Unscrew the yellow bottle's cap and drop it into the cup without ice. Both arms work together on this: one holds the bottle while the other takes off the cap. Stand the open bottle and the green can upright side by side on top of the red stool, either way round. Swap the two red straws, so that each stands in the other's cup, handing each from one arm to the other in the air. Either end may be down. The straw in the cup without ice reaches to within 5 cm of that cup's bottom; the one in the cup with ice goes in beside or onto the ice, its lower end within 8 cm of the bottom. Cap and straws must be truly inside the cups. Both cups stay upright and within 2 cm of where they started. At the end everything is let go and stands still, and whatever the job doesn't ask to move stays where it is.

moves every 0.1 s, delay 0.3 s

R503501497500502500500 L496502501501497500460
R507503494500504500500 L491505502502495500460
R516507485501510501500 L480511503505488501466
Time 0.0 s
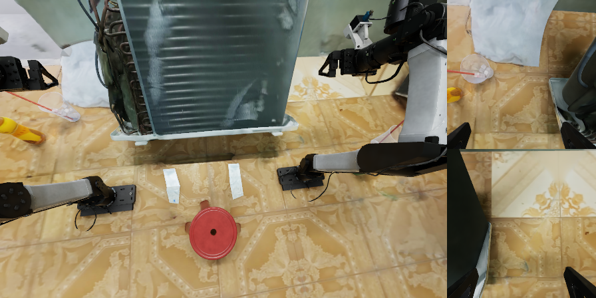C572 R599606351493589545599502511095 L383604326494587548599499514095

R524509477502515501500 L470514503508482501487
R528509471503519501500 L463513505512478502493
R528509470504520501500 L459510508515476504500
R528512471504521501500 L457510511516476504500
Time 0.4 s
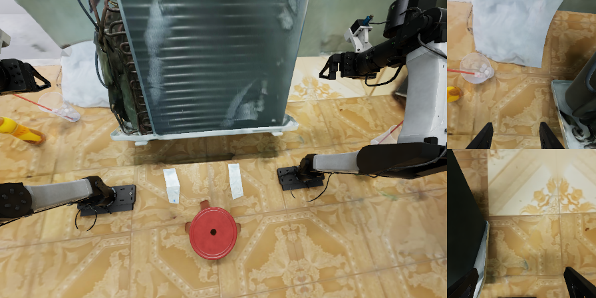C572 R602608348495590544600502506095 L380608326492587548598498519046

R528515472503521500500 L456509512518476505500
R528515472504521499500 L454508512519476505500
R528515473504522498500 L454507512520476506500
R528515472504522498500 L454505511521477506500
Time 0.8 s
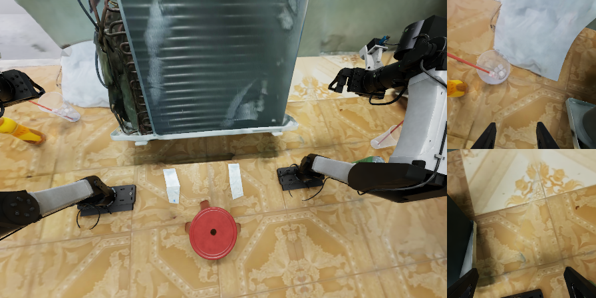C572 R611613338504589546599504485095 L369616327480583552591497541043

R528515473505522497500 L454504511521477506500
R528517473504523496500 L454502508522478507500
R527517473504523496500 L456501508522479507500
R527517473504523495500 L464496506519483507500
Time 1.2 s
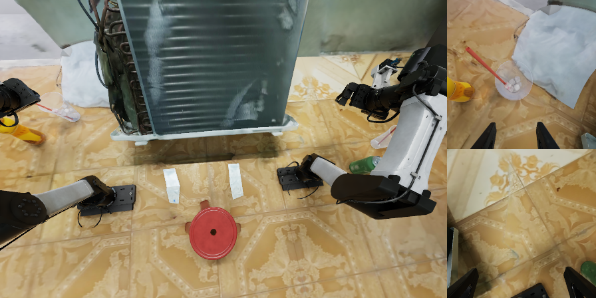C572 R620619328515587546592504462095 L357625328466576555579492560043

R528517472504524494500 L472490506516487506500
R527518472504524494500 L481486506512491506500
R527517472504524493500 L487488504508494504500
R528517471504524493500 L492492501505496503500
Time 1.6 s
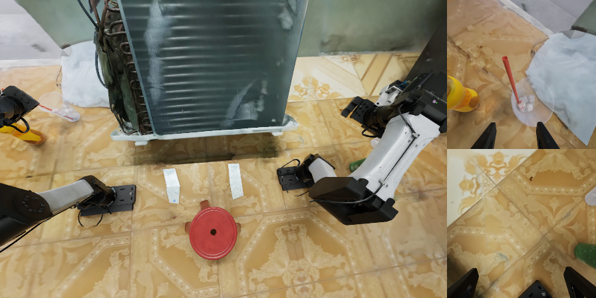C572 R627625319527586543582503443095 L347631328454568557568486572043

R528517471503524492500 L494494500503497502500
R528516470503524492500 L495496499502498501500
R527515470503524491500 L496497499
R527513469503524490500 L497497499
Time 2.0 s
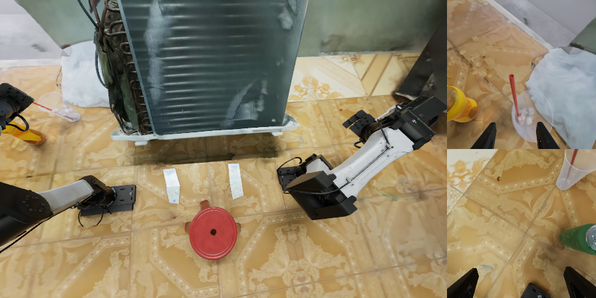C572 R635633307544583535561501421095 L344629330448561560564482574043

R525511472503521490500 L498498500
R521505478503516491500
R518502482502514491500
R516501485502511492500
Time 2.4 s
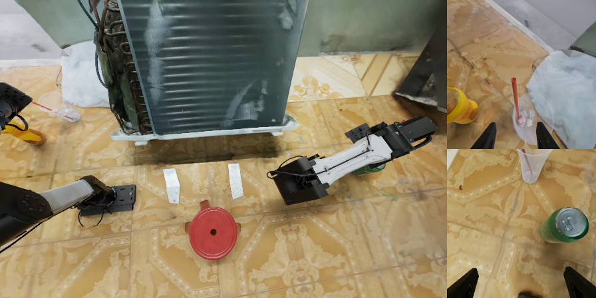C572 R642640297556579523539500408095 L343628330447560560563481575043

R513501485502511493500
R512501486501510493500
R510499489501508494500
R508499492501506495500
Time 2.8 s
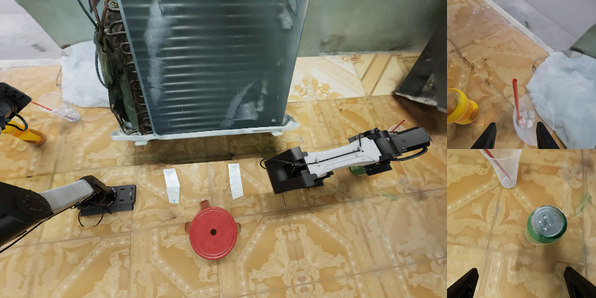C572 R646643291563576516525500403095 L342628330447560560563481575043

R508499491501506495500
R507500491501506495500
R506500491501506495500
R506499492500505496500
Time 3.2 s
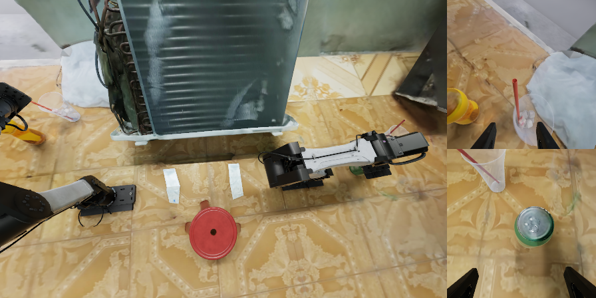C572 R648644288566574512518500402095 L342628330447560560563481575043

R505497495500504496500
R504497496500503497500
R504497497500502497500
R503498498500502498500
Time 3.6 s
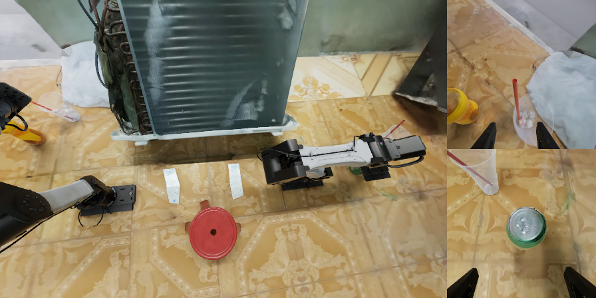C572 R649645285568573509513500401095 L342628330447560560563481575043

R503498498500502498500
R503498498
R502499498
R501499499
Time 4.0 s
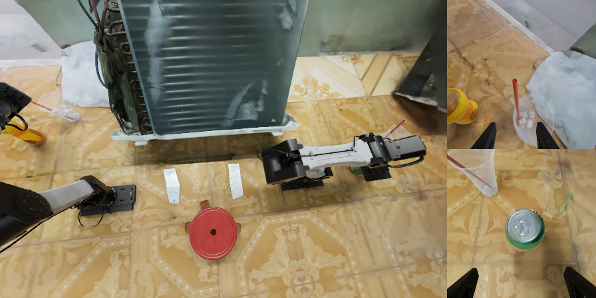C572 R649645285569572508512500401095 L342628330447560560563481575043

hold
hold
hold
hold
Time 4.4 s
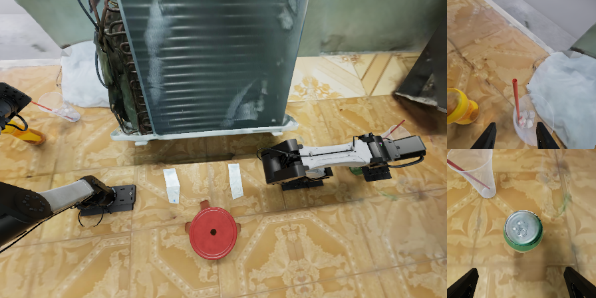C572 R650645285570571507511500401095 L342628330447560560563481575043

R503503500 L497502503
R507507500 L493503505500501498500
R515516500 L486508512500502496500
R522524501 L480510519500503494500
R526526502 L482511523501504496500
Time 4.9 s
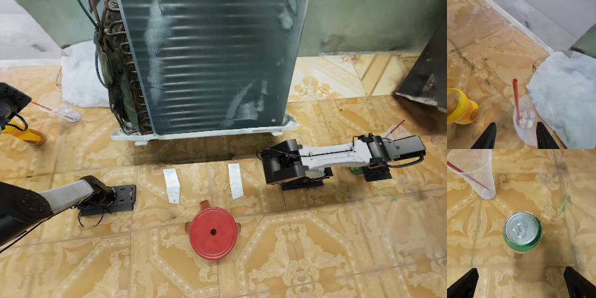C572 R650645285570571507511499401095 L342628330447560559563481575043

R528522503 L486510524502504498500
R528514503501499495500 L491507520503504500500
R528509504501498494500 L491503518503503501500
R525507504501498494500 L493498515503503502500
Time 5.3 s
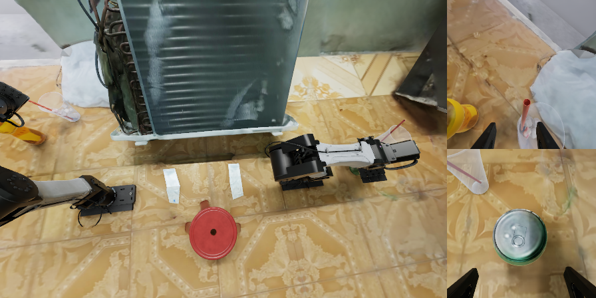C572 R655655284567574506509499400095 L336634334450565557561479577043

R523506504501498495500 L494496512503502502500
R518504504501498496500 L497494509503502502500
R514502504500498496500 L498495507503502502500
R509498503500498496500 L499495506502502502500
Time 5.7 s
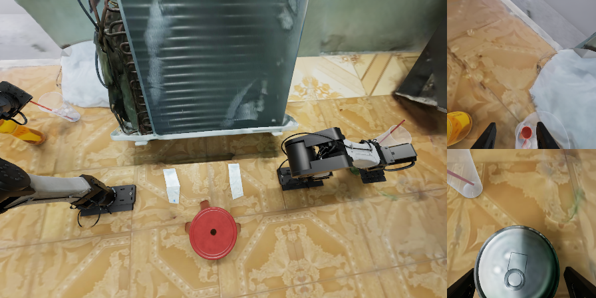C572 R661661284567574505508499400095 L333637337452566558562479576043

R505499503500498498500 L500496506
R503500502 L500497505
R501501502 L500497505
R500501502 L500498505
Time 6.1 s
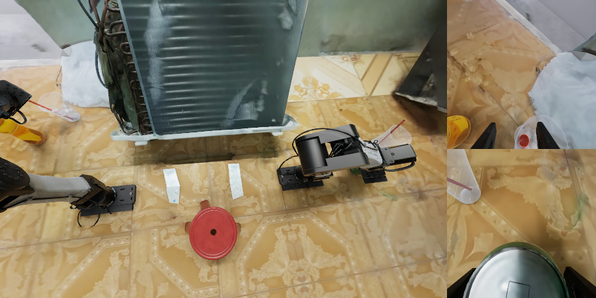C572 R665662285569572505508499400095 L333637338451564559562478576043

R500501502 L501498504
R500501502500498500460 L501498503501501500460
R500500501500498500460 L500499501500501500460
R499499502500498500460 L500499500500500500479
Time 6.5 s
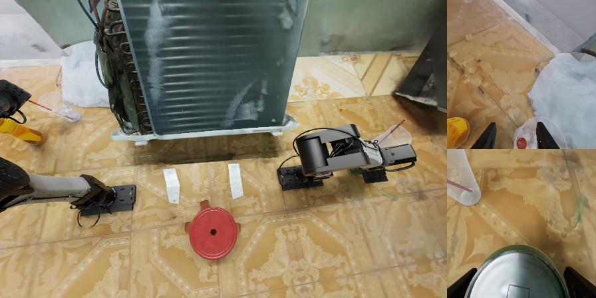C572 R665662285570571505508499400095 L333636339451564559562478575043

R499499501500499500460
R499499501501499500460
R499499501501500500460 L500501498499500499500
R499496500 L500497496498500498496
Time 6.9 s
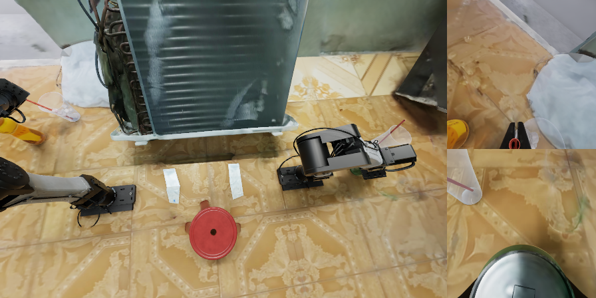C572 R665662285570572506510499400066 L333636339451563560563478574005

R499492500 L501494494496500497496
R499478500 L499484494496500496496
R501464500 L497478492496500496496
R503450500 L494467491496500496496
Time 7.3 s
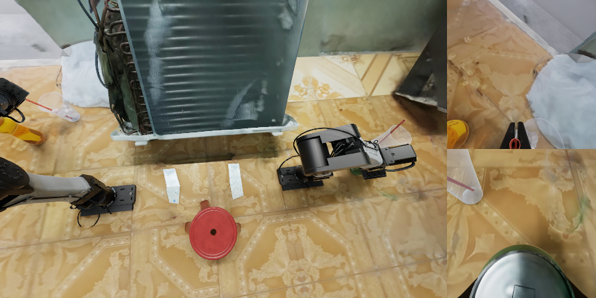C572 R665662285569572507510499401066 L332635340451563560563478574005

R504443500 L493460490496500496496
R501459500 L495467490495500495496
R498478499 L499479490495500494496
R496492499 L503494490494501493496
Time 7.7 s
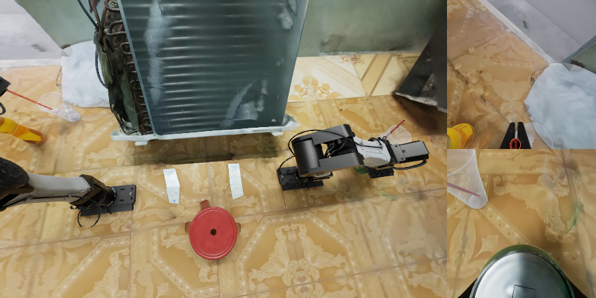C572 R665653285569572507511499401066 L329622340451562561563478574005

R498493499 L504502491493501493496
R502488500 L503502492494501494496
R504486500500500497490 L502500493496500496496
R505484500500500496490 L502500493497500497496
